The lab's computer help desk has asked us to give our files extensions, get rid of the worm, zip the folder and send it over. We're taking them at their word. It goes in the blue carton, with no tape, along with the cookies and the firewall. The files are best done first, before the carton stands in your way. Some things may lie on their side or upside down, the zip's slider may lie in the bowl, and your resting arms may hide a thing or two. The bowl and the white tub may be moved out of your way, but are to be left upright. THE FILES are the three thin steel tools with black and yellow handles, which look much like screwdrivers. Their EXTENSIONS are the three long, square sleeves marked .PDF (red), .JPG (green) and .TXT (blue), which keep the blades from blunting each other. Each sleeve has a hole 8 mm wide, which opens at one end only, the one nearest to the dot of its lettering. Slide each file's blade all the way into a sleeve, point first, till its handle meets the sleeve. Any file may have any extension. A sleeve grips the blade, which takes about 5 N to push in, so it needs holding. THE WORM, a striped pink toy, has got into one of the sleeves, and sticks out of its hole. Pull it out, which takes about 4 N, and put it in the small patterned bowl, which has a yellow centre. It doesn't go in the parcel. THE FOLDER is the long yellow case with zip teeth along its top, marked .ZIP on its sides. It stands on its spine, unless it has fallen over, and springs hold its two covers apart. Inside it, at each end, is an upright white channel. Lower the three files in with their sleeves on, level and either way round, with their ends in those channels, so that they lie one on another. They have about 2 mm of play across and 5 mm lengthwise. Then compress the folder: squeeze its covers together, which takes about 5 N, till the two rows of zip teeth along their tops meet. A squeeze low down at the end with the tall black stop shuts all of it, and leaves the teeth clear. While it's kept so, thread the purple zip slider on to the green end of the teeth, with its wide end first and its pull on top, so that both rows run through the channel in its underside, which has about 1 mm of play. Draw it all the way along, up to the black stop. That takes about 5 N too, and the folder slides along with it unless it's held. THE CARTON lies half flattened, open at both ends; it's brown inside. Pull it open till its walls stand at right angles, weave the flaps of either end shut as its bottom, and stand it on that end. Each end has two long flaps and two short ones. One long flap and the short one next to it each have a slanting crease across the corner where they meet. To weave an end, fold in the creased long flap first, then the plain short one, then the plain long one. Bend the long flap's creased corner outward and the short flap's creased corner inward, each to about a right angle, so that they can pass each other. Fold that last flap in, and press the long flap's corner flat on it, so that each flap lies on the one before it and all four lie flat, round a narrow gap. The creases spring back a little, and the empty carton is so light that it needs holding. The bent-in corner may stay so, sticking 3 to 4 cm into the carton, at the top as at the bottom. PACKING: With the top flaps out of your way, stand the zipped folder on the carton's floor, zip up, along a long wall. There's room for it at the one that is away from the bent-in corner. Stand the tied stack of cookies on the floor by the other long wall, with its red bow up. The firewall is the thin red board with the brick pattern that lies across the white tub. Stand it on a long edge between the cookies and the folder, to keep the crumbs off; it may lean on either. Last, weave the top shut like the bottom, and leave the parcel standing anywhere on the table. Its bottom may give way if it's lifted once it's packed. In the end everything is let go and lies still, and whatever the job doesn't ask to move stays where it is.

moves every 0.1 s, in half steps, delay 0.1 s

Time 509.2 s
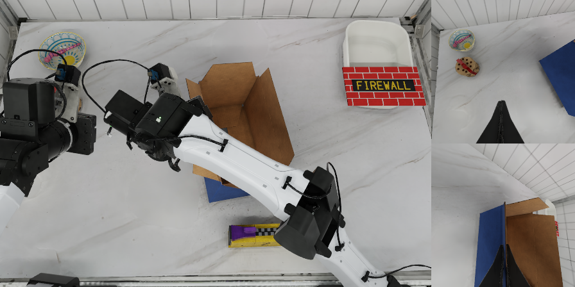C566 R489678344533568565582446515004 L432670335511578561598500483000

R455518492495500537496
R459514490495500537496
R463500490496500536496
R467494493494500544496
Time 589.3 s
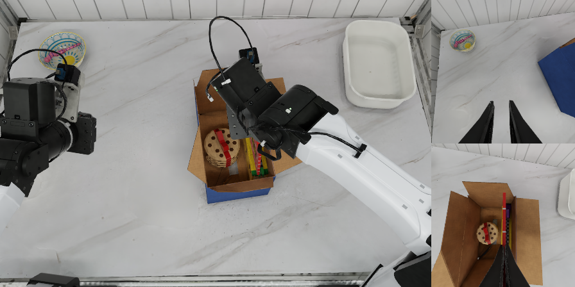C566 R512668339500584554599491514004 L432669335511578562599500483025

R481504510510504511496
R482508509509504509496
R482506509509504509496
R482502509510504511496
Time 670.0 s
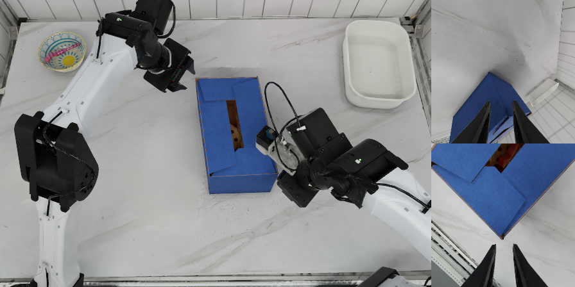C566 R532688309479595523566496575029 L484688369544588518555457572035

R480524509 L525522505
R486514503 L514516506
R491512496 L502514508
R493514490494496497500 L496514509
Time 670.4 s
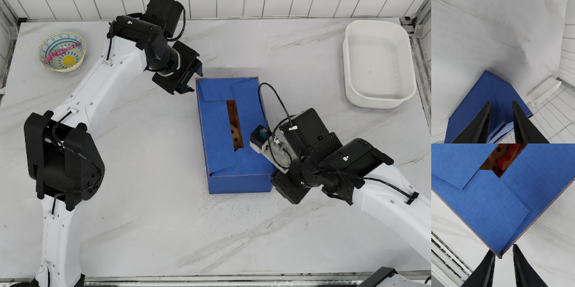C566 R530691311478594525566495575029 L488689369545588517556457571035

R494514489494496497500 L496516509
R496514488494496497500 L496516509
R496512488494496497500 L496516509
R496512488494496497500 L496516509
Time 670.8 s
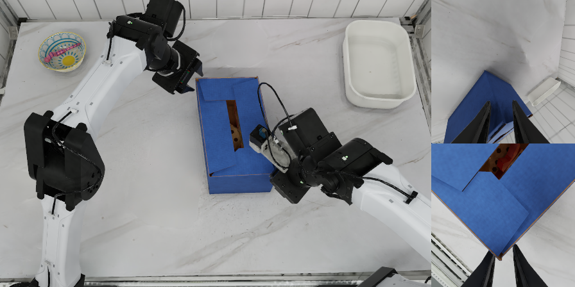C566 R530691312478594525566495575029 L488689369545588518556457571035

R496512488494496497500 L495516507
R496512488494496497500 L497516506
R496512488494496497500 L496516505
R496510488494496497500 L496514505
R499506489 L497512504
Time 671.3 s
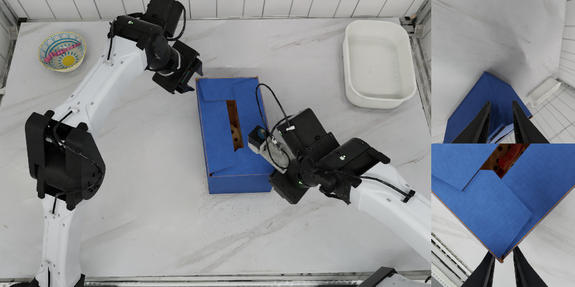C566 R529692311479595524565496576029 L488689370544588518556457571035

R501504493 L497512504
R501502493 L497510504
R501502493 L497506504
R501502493 L497504504
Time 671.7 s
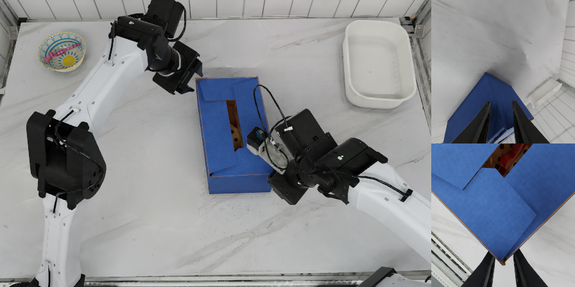C566 R529692311479595523564496576029 L488690370544588518556458571035

R502502495 L498506501
R503502494 L498506501
R502500495 L498508501
R502500495 L496508502
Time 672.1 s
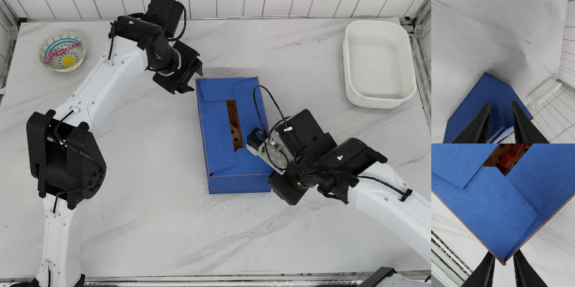C566 R529693311479595523564496576029 L488690370544588518556458571035

R503500496 L498506501
L498506501
L498508501
L498506501
L498508501
L496508502
L498508501
L498506501
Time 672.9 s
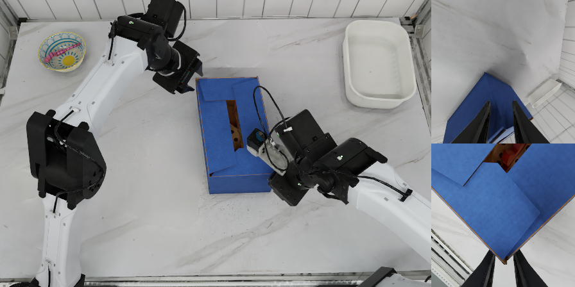C566 R529693310479595522564497577029 L488690370544588518556458571035

L498506501
L496508502
L496508502
R496498505 L499508498
R495498507 L502508495
R492498511 L503508492
R490496512 L505510488
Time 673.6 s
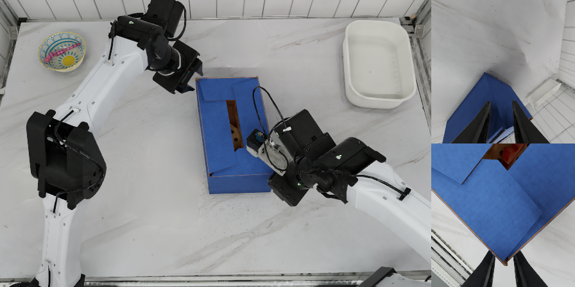C566 R529693310480596521564497577029 L488690370544588518556457571035

R488494515 L507508483
R487494518 L512502480
R487494518 L511496483
R488494515 L509490482
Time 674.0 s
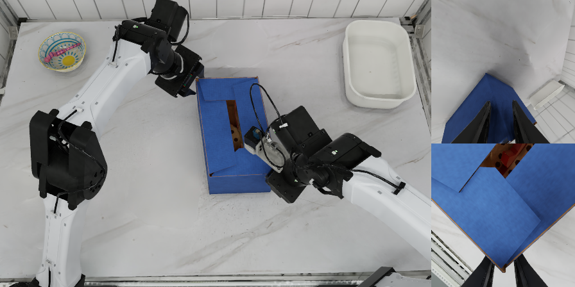C566 R528693311480596520564497577029 L488693369543589517556459572035

R488492515 L508486477
R487492518 L511486474
R486492521506502503500 L512486471
R486492521507502505500 L512486471
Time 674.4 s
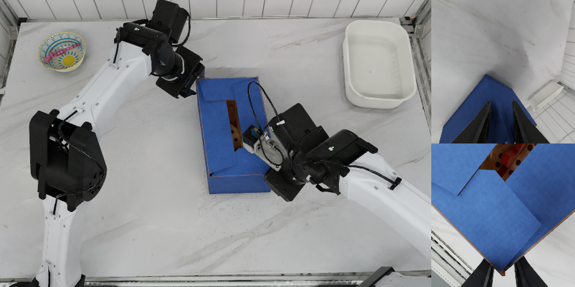C566 R528694312481596518564498577029 L489693370542588520555458572035

R486492521507502505500 L512486471
R486492521507502505500 L512486471497506499500
R486492521507502505500 L512486471497506499500
R486492521509502504500 L512486471497506499500
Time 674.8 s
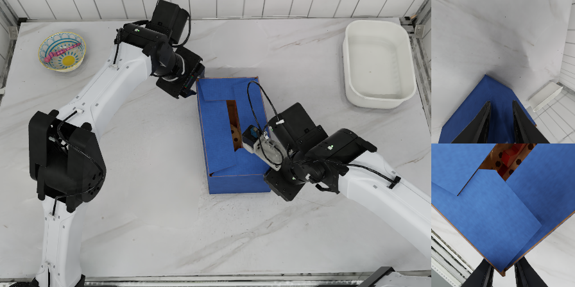C566 R528694312481597518564498577029 L489693370542588520554458573035

R486492521509502504500 L512486471496506500500
R486492521509502504500 L512486471496506500500
R486492521509502504500 L512486471496506500500
R486492521509502504500 L512486471496506500500
R486492521509502504500 L512486471496506500500
R486492521509502504500 L513486473497506499500
R486492521509502504500 L513486473496506497500
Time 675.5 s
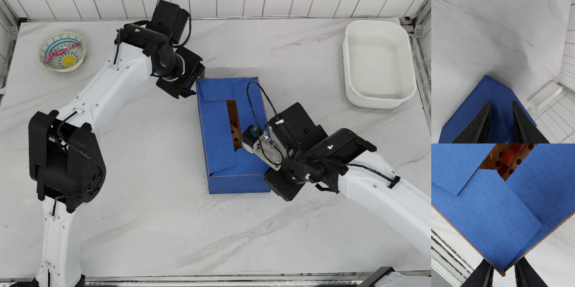C566 R528694312481597518564498577029 L489693370541589521554458572035

R486490521510502506500 L512488476496506497500
R488492520508502507500 L513490477495506496500
R488492520508502507500 L515490476495506496500
R488490520508502507500 L515490476495506496500
R488490520508502507500 L515490476495506496500
R488492520508502507500 L515490476495506496500
R488492520508502507500 L513490477495506496500
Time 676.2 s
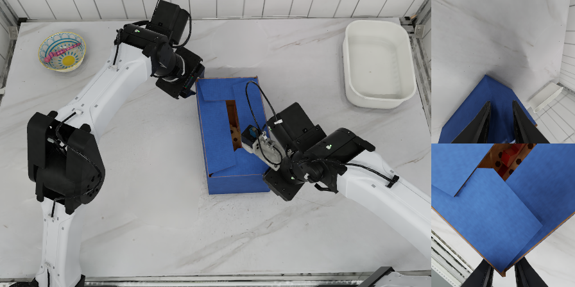C566 R528694312482597518564498577029 L488693369541589522555458572035

R488490520508502507500 L514490479495506496500
R488490520508502507500 L514492479495506496500
R488490520508502507500 L514492479495506496500
R488490520508502507500 L514492479495506496500
R488490520508502507500 L514492479495506496500
R490490519508502507500 L514492479495506496500
R490492519507502505500 L515492481495506496500
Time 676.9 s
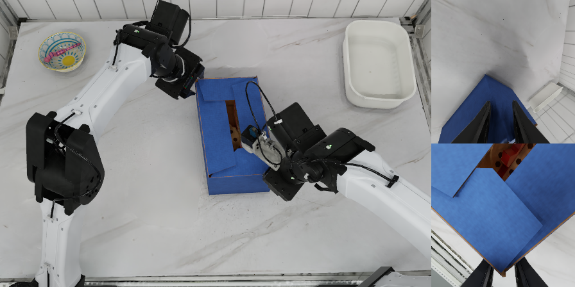C566 R528694312481597518564498577029 L488693369540589522554458572035

R490492519507500505500 L514494484495506496500
R490490519507500505500 L514494484495506496500
R491492518509502504500 L514494484495506496500
R491492516509500504500 L515494485495506496500
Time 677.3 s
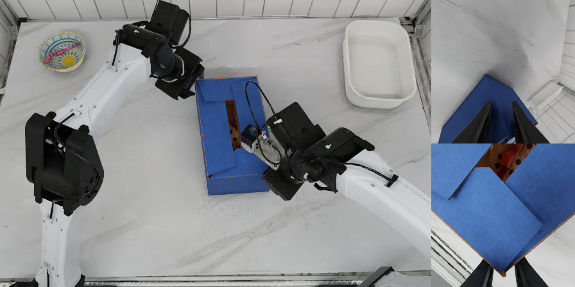C566 R527694312481597518564498577030 L488692368540589521555458572035

R493490517509502504500 L513496486495506496500
R492490515509502504500 L513496486495504496500
R492490515509502504500 L513496486495504496500
R492490515507502505500 L513496486495506496500
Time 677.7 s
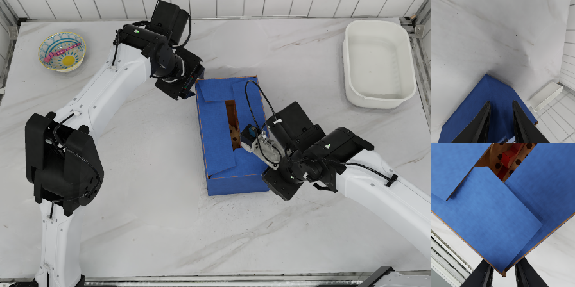C566 R527694312481597518564498577030 L488692368540589521555458572036

R492490515507500505500 L513496486495506496500
R492490515507502505500 L513496486495506496500
R493492517509502504500 L514496488495504496500
R493490517509502504500 L514496488495504496500
R493490517509502504500 L514496488495504496500
R493490517509502504500 L514496488495504496500
R490492519507502505500 L515496485495504496500
R489490522507500505500 L516496483495504496500
R487490523509502504500 L517496482495504496500
R488490524509502504500 L517498482495504496500
R491490521509502504500 L513500491
R491490521509502504500 L510500493
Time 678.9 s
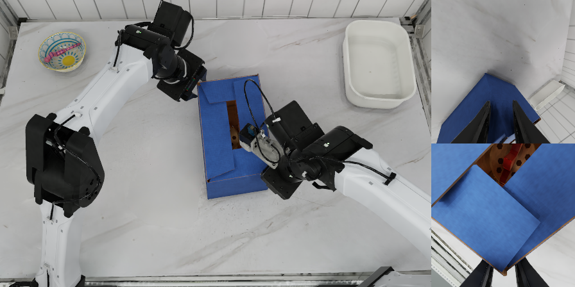C566 R527694312481597517564499577031 L489692367541589520556459572036

R491490521509502504500 L510500493
R491490521509502504500 L510500493
R494490514509502504500 L506500499
R498490510509502504500 L502500504
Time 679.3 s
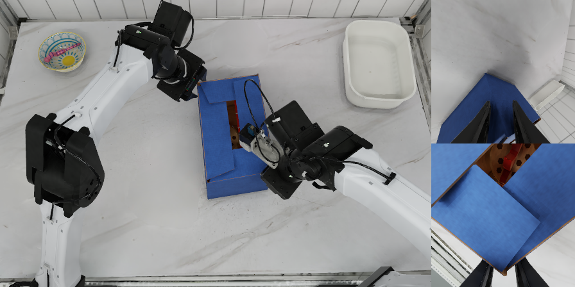C566 R526694312481597517564499577031 L489692366541589520556459572036

R503492505509502504500 L497498508
R506492499509502504500 L494498514
R509492495509502504500 L491498521
R511492494506500503500 L491502525
R514492488 L486512534
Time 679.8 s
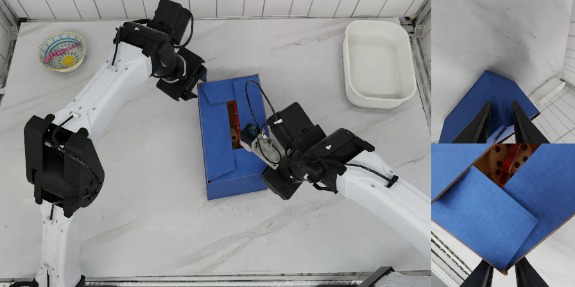C566 R527694313480596519564498577030 L490689365542589517557459572036

R518494483 L479520541
R517494482 L478522543
R516494483 L478524543504496500500
R516496483 L476526544505494502500
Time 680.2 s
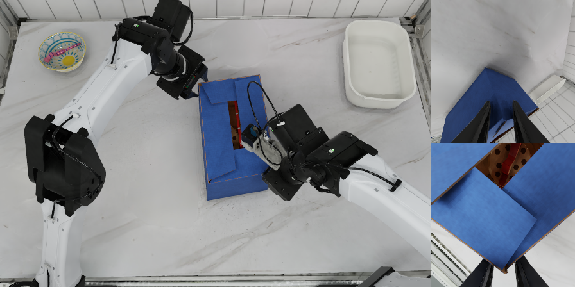C566 R527693313479595521564497577030 L490688364543589515558460571036

R516496483 L475526547505492502500
R516496483 L475526547505492502500
R516496483 L475526547505492502500
R516496483 L475526547505492502500
R516496483 L475526547505492502500
R515500481 L476526544506492503500
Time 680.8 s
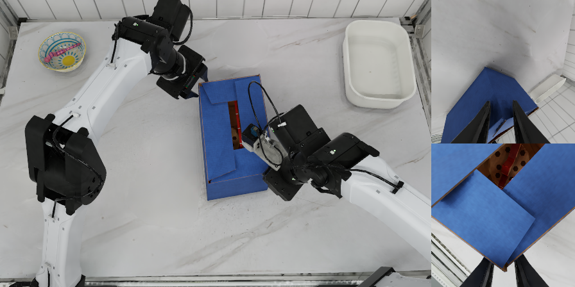C566 R527692313478595523564497577030 L490687364545588514558460571036

R515508481494500494500 L478526536507492505500
R517518480492500493500 L478518532507494505500
R517520480491500491500 L479510529510494506500
R517520480491500491500 L479510529510494506500
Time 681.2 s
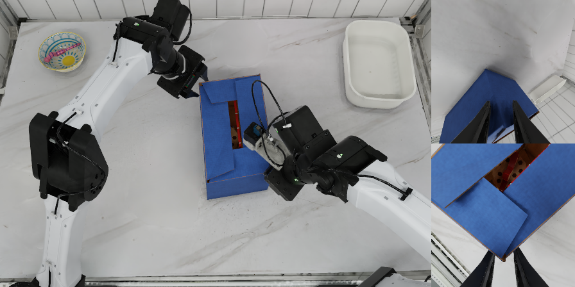C566 R526690313475593526564496577030 L490690366545588513557460571036

R517520480488500490500 L479510529508492507500
R517520482488500490500 L479510529508492507500
R517520482490500489500 L479510529508492507500
R517520480488500490500 L479510529508492507500
R517520480488500490500 L479510529508492507500
R517520480488500490500 L479510529508492507500
R517520480488500490500 L480508526507492505500
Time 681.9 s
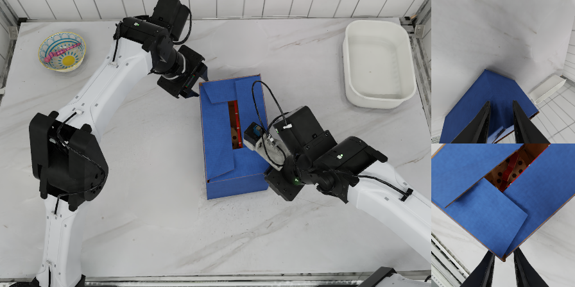C566 R526690313475593526564496577030 L490690366546588513557459571036

R517520480488500490500 L483506520507494505500
R517520480491500491500 L486500512505496504500
R515518481491500491500 L491502505
R512516485492500493500 L491502500
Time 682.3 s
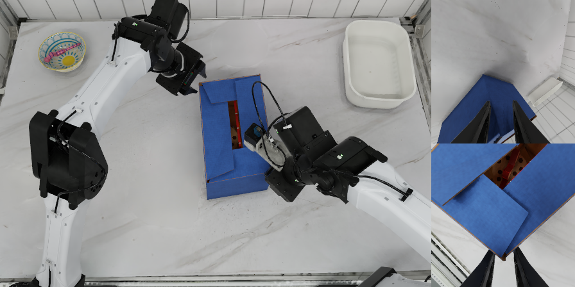C566 R527691312476594525564496577030 L489691369545588517556458571036

R510512488493500495500 L491502500
R508512489493500495500 L491502500
R508512489493500495500 L491502500
R508512489493500495500 L491502500
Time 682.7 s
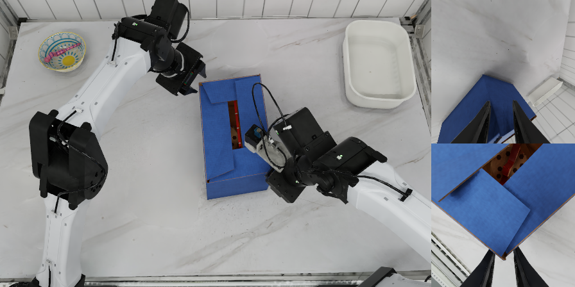C566 R527691312477594524564496577030 L489691369545588517556458571036

R508510489493500495500 L491502500
R508510489493500495500 L493502499
R507510492495500496500 L495502498
R505508493 L496500497
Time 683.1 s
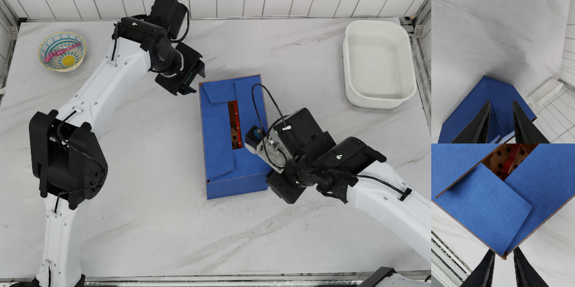C566 R528692311478595523564496577030 L489691369544588517556458571036

R503506494
R503506494
R503506494 L501496497
R504506495 L501496497
R504506495 L501496497
R504506495 L501496497
R503506494 L502496499
R503506494 L502496499
R504506495 L502494499
R512502493496500497505 L486488499500500500494
R519496490496500497505 L472480499500500500494
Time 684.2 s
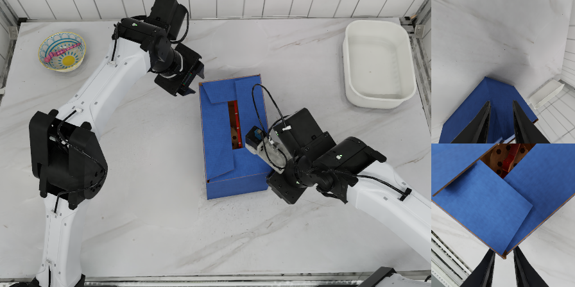C566 R528692311479595523564496577031 L488692369543589517556459572034

R541484487 L449468489503506501500
R559468487 L432454475506512503500
R550464514488524511500 L450448443515534510500
R531470538475546520500 L475442423525556516500
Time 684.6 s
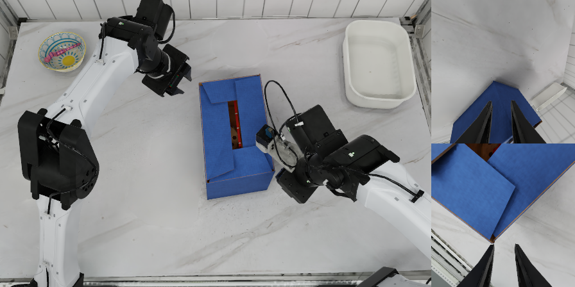C566 R535690311481596522567496574034 L479692368540590516558461571030

R508478570466566529500 L498450397533578523500
R496484586460578535500 L507460385538590530500
R491484591458584536500 L511468379542598532500
R490482593457590539500 L510466386546600535500
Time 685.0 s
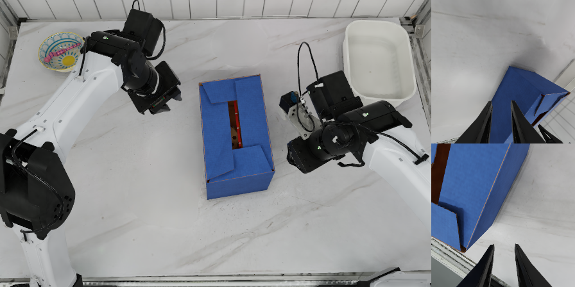C566 R538687324477596515587513548034 L474687351535593513582463543030

R489480594455592539500 L507466392547602534500
R490482593453594540500 L505468393547602534500
R490482593453594539500 L503472394547600534500
R490482591453594539500 L503474394546600535500
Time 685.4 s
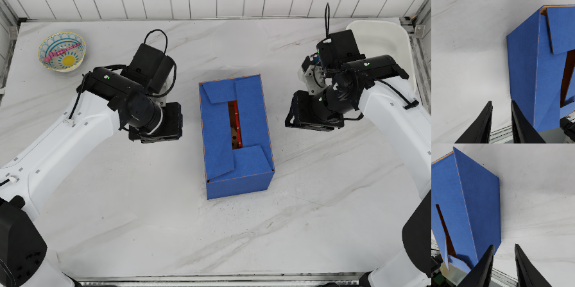C566 R537685344468594510595533500034 L473684332527595515596474492030

R482488586453588536500 L515480399542590532500
R478494582457582534500 L528488404538580530500
R468506576468556526500 L550506415526554520500
R460514571477534517500 L566518424517528511500
